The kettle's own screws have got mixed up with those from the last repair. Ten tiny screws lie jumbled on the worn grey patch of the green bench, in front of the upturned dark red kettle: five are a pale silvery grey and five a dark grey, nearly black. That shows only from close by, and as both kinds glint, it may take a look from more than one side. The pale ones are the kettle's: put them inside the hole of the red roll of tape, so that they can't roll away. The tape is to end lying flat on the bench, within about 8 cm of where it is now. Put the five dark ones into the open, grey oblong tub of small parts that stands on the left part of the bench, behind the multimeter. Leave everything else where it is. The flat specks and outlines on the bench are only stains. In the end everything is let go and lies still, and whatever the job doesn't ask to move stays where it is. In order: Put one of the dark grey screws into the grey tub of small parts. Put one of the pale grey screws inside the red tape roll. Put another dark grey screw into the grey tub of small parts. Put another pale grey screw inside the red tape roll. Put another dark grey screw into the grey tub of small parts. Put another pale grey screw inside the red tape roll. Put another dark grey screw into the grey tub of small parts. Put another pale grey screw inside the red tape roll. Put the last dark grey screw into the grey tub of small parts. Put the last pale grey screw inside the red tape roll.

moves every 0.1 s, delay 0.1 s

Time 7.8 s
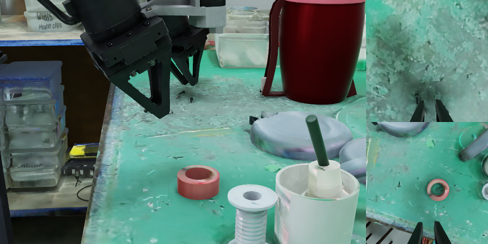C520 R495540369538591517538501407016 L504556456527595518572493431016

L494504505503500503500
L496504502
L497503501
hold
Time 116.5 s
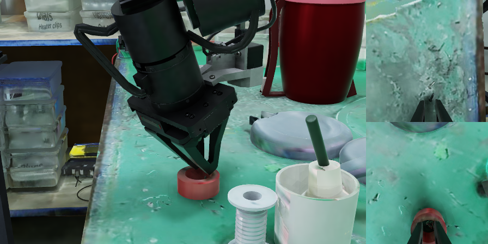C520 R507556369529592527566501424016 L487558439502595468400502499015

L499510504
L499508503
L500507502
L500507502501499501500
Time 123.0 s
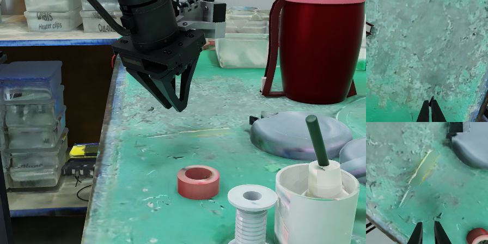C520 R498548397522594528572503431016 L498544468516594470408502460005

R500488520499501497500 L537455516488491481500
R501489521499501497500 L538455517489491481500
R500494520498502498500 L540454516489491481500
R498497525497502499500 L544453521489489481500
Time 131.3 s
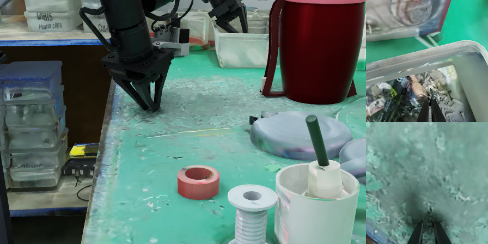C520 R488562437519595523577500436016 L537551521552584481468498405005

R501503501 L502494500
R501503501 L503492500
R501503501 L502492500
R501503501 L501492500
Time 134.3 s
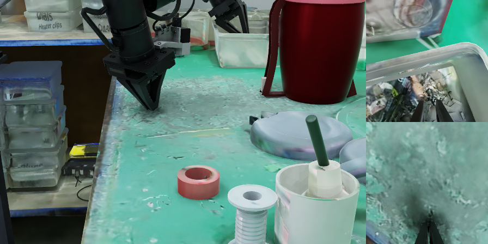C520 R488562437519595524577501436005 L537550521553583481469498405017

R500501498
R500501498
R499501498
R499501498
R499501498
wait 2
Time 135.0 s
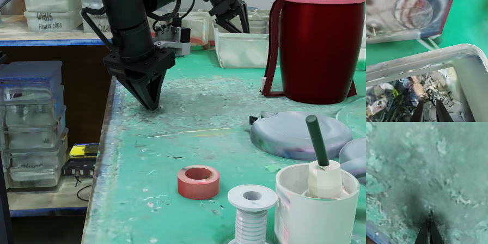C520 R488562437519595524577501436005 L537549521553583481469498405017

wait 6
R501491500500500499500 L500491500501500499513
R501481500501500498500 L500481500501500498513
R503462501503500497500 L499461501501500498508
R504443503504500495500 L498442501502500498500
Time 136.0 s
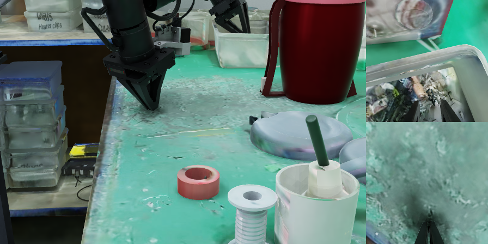C520 R488562437519595523577501436005 L537548521553583481469498405029

R506425494505500495500 L483437503503500501500
R507428498507500494500 L479459502503500503500
R509417489508499494500 L461473504503500509500
R512430476507499495500 L455483506504500511500
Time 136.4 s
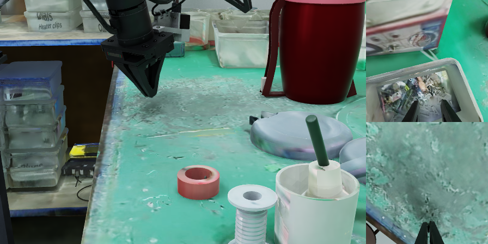C520 R488554435519596521577499436005 L537532521555582482468500405030

R514444464506499496500 L449486508504500512500
R513456458506499496500 L448487510505500511500
R506466470506498497500 L460489511504500508500
R503472472506496497500 L468492509504500506500
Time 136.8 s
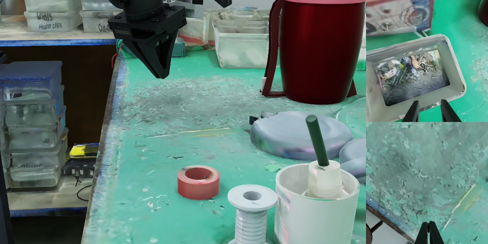C520 R493545423521596519575497433005 L524530521545587483468498405030

R503473473507495497500 L473494508503500506500
R506472468508496497500 L472496507503500506500
R509468477510497495500 L476494507503500505500
R510467477510497494500 L481492506503499503500
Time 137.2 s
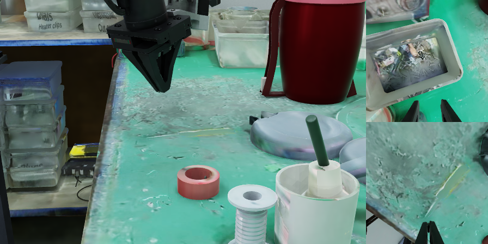C520 R495546410518597516575497433005 L518530522540590483468497405030

R508469478510495494500 L487491505503499501500
R510470474510495494500 L489492504
R511470480510496493500 L490493504
R512470479510496493500 L490492504
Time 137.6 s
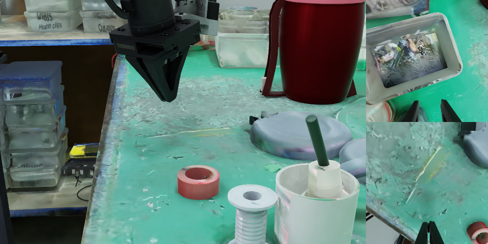C520 R497546398517597515574497433005 L517530523539591484468497405030

R511470479510495493500 L492492504
R512470473510495493500 L495494503
R510470479510496493500 L497499503
R509471478509496493500 L498503501
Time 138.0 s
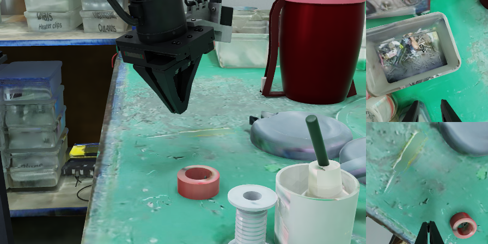C520 R500546387517597516574498433005 L515527523540591486469499405030

R508473479509495493500 L499505500
R509474474509495493500 L500503500
R508474478508496493500 L501502500
R507482484508496493500 L501502500
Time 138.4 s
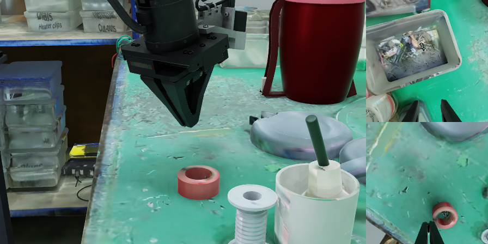C520 R503546376518597516574497433005 L514527524539591486469499405030

R506489494508495494500 L501502500
R506494497509495494500 L501502500
R510494497509496492500 L501502500
R511493499508497492500
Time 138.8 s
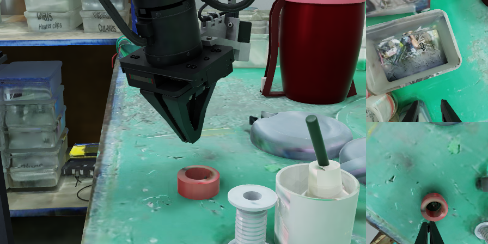C520 R503548369517597516575498434005 L514527524539591486469499405030

R511494503508497493500
R511494508508497493500
R510497509508497494500
R508500508508498494500
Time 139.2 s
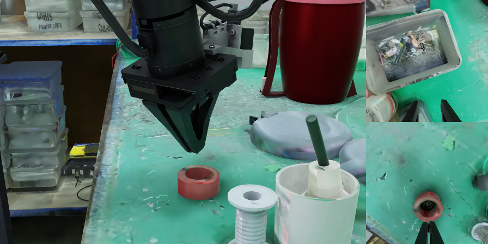C520 R504550367518597517576497435005 L514527524539591486469499405030

R508501508508498495500
R508502508508498495500
R510500508508498495500
R509497508508498495500
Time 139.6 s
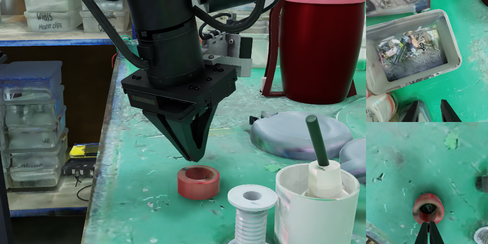C520 R504553367519597517576496435005 L514527524539591486469499405030

R508495508508499495500
R507493508508499495500
R507493508508499496500
R507491508508499496500
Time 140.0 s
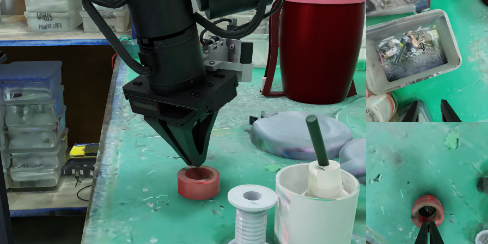C520 R505554367519597517576496436005 L514527524539591486469499405030

R508491508508499495500
R507492508508499496500
R505492507506499497500
R502493505504498498500
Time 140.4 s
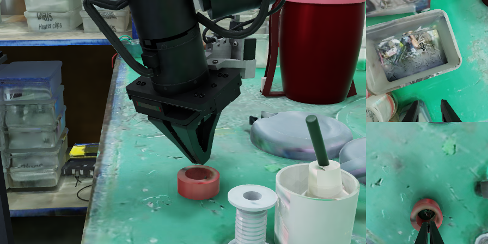C520 R506553368521595521576498435005 L514527524539591486469499405030

R501494503
R501495501
R501495500
R501496499
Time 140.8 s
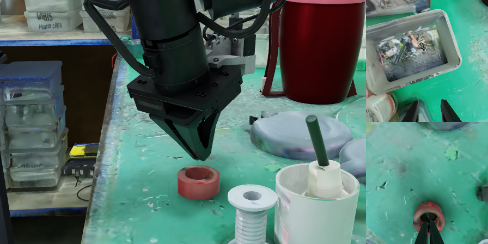C520 R506553369521595524577499436005 L514527524539591486469499405030

R501496499
R501496499
R501496499
R501496499
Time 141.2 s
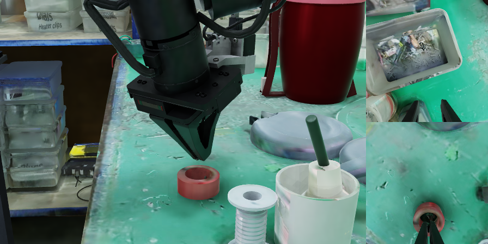C520 R506553369521595525577499437005 L514528524539591486469499405030

R501496499
R501496499
R501496499
R501496499
R501496499
R501497499
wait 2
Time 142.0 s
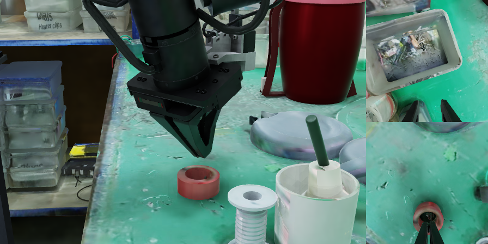C520 R506552369522594525577499437005 L514527524539591486469499405030

hold
R499503499
R499506498499501501500
R499507498
R498509497499501502500
R498512497499501503500
R498513497499501503500
R498514498499501504500
R497516498499501504500
R497516498499501504500
R497516498499501504500
R497516498499501504500
R497516498499501504500
R497516499499501504514
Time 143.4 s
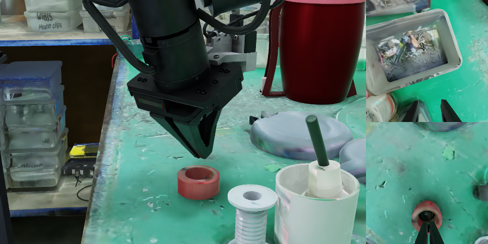C520 R506552369522594524577499436005 L514527524539591486469499405030

R497515499499501504511
R498512499499501503506
R499506500
hold
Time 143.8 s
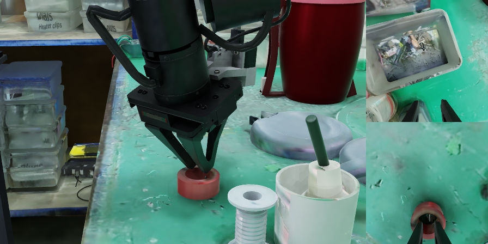C520 R506556368519595523577501436016 L514527524539591486469499405030

hold
hold
hold
hold
hold
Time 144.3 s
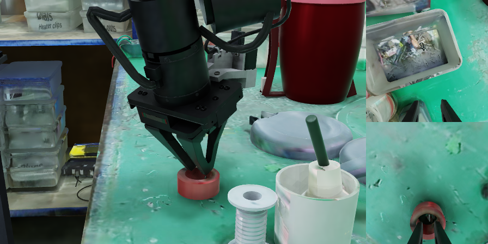C520 R506556368519595523577501436016 L514527524539591486469499405030

R498479499500500500513
R496457498500499500513
R491455494503499498508
R485460491504499496500
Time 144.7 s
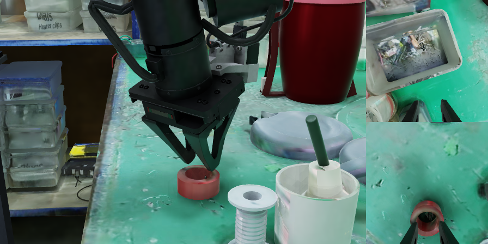C520 R507553368519595523576500435028 L514527524539591486469499405030

R478469489505499496500
R476477492506498496500
R481481497507497496500
R486482501507496495500
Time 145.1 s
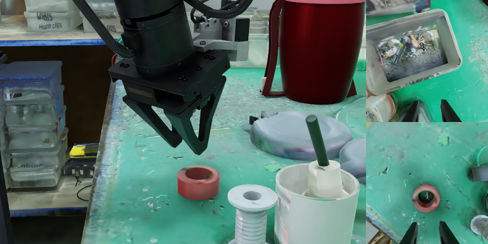C520 R501548363521595524574501433029 L514527524539591486469499405030

R492480501507496493500
R494479501507496492500
R494478501506496492500
R496479502506496492500
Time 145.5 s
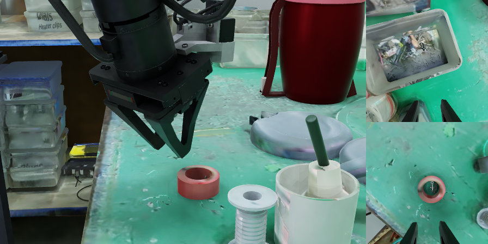C520 R498547362521594527574503433029 L514527524539591486469499405030

R498480504505496493500
R499482505504496493500
R499483505504496494500
R499483505504496494500
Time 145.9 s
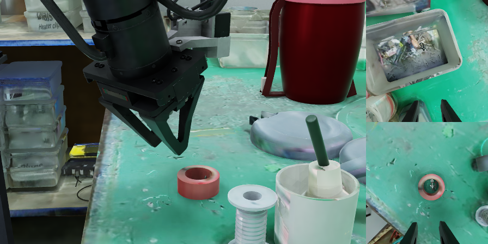C520 R497546361522593528574502433029 L514527524539591486469499405030

R499483505504496494500
R500485504503497495500
R500491503502498497500
R500498502
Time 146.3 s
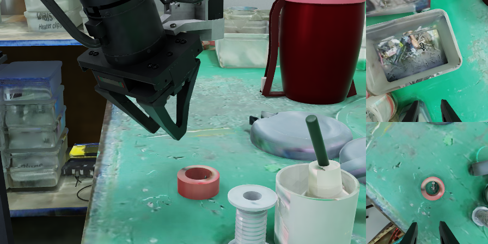C520 R497542362526591532576501435029 L514527524539591486469499405030

R499502500
R499503500
R499503499
R499502499
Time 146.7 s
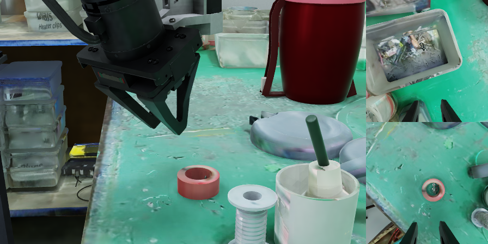C520 R497542362526591533577501436029 L514527524539591486469499405030

hold
hold
hold
hold
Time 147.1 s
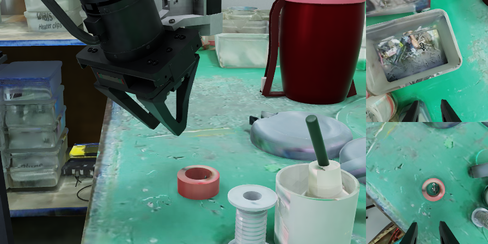C520 R497542362526591533577501436029 L514527524539591486469499405030

hold
hold
hold
hold
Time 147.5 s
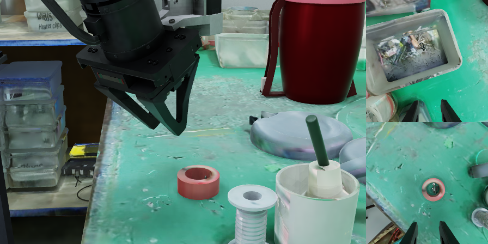C520 R497542362526591533577501436029 L514527524539591486469499405030

hold
hold
hold
hold
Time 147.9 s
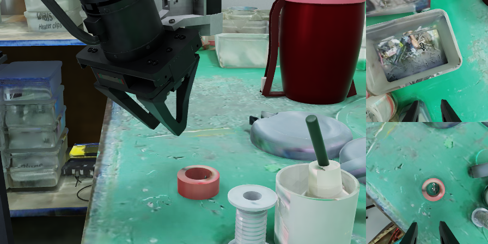C520 R497542362526591533577501436029 L514527524539591486469499405030

done
